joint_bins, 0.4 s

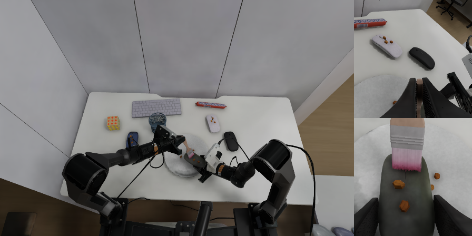R joints 42 108 -15 -9 -52 -3, 215 -57 60, 46 64 -62, 81 -59 0, 56. L joints -30 90 -28 39 -42 -48, 277 28 188, 48 -79 -37, -66 -61 45, 5. Camera -109 46 1029, 50 1 -86, 2 -100 0

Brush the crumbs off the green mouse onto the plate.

128 128 128 128 128 128 39 158 136 119 166 116 111 0
